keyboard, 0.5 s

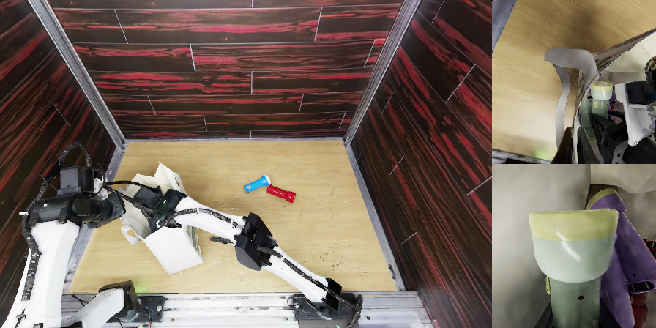R -292 784 358, -34 92 20, 85 22 48, 35. L -387 652 348, 3 88 48, 90 -23 37, 4. Camera 886, -1 78 63, 100 1 0

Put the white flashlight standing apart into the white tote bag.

R> z14 L> x4
